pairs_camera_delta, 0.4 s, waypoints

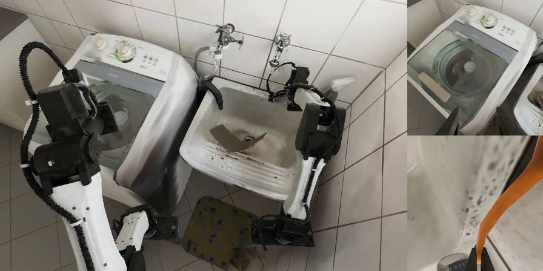R 420 -151 1000, 43 1 90, 8 -100 -3, 5. L -268 -60 565, -24 -39 89, 95 -26 15, 39. Camera 1140, -1 -48 -88

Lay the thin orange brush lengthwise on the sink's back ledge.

R: position x=+2 y=-6 z=-1 rotation rx=+0.7 ry=+0.6 rz=+0.1 grip=-5 | L: grip=+1
